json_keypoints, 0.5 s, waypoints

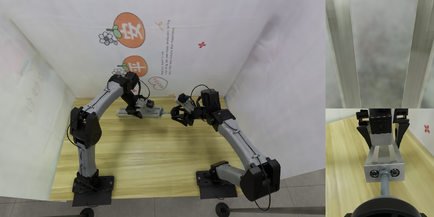R 265 -111 234, 30 83 -48, 92 -38 -8, 58. L 329 56 140, -18 -43 -89, -93 36 1, 60. Camera -131 -25 949, 51 -3 -86, -5 -100 1
{"right": {"points": [229.3, -210.5, 290.9, 229.3, -96.6, 236.5, 301.6, -126.4, 230.5]}, "left": {"points": [350.6, 107.5, 246.3, 291.8, 70.4, 140.6, 366.2, 41.6, 139.4]}}

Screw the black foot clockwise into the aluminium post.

{"right": {"points": [233.8, -210.9, 294.0, 268.5, -101.6, 253.7, 271.2, -121.1, 221.2]}, "left": {"points": [350.6, 107.5, 246.2, 310.7, 62.8, 140.5, 347.1, 48.5, 140.0]}}
